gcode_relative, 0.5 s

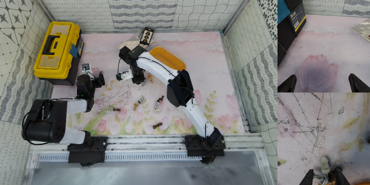R 351 37 41, -2 -2 -100, 99 16 -2, 35. L 378 293 76, 89 7 -44, 8 -100 0, 84. Camera -36 24 838, 36 1 -93, -1 -100 -2

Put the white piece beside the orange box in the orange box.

T1 G91 G1 X-0.1 Y0.0 Z-1.2 A0.0 B0.1 C-0.4 S34.9
